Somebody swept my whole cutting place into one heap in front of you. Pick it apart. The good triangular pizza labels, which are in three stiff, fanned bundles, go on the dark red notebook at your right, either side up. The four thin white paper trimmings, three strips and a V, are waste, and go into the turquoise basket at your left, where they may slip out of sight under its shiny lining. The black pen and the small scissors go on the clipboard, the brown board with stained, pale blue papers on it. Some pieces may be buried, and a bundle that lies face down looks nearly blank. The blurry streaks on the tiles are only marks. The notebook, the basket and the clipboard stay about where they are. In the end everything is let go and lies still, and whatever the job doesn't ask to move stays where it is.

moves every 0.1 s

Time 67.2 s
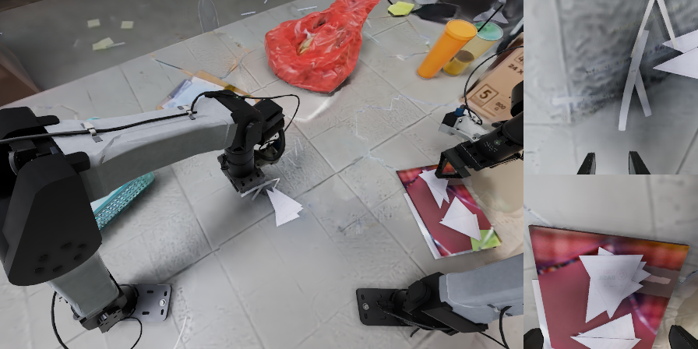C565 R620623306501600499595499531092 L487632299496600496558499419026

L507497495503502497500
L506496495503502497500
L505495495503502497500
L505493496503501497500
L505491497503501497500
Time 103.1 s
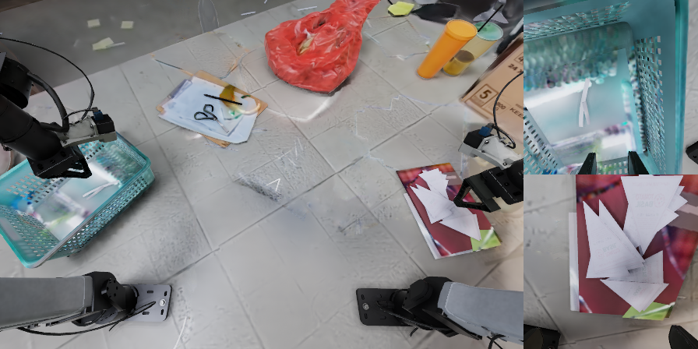C565 R615613285500600499595500531092 L405609297500600498566498425025

L542500498500499500500
L542500497501499500500
L543499497
L542499497501498501500
L542499498501498501500
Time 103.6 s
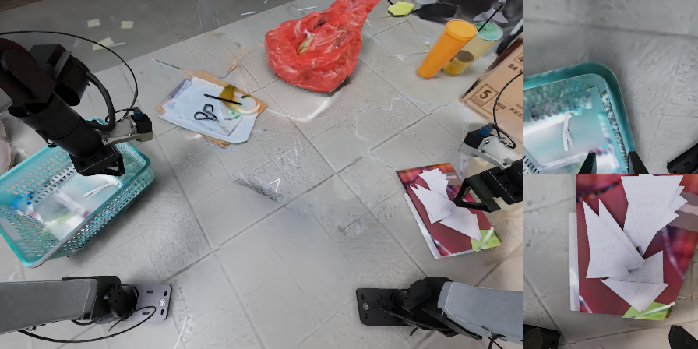C565 R615613285500600499595500531092 L423609298500600498562498422025

L542499498501498501500
L539499498501498500500
L539500500501498500500
L541500502501498500500
L541499505501499500500
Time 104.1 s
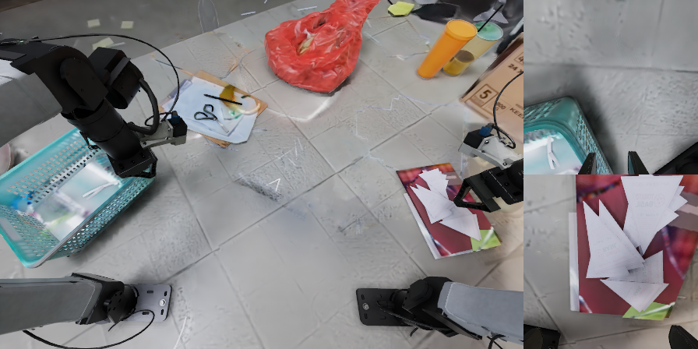C565 R615613285500600499595500531092 L440610298500600497559498419025

L542499507502499500500
L543500507
L541501506502499500500
L542502507
L543503507503499500500
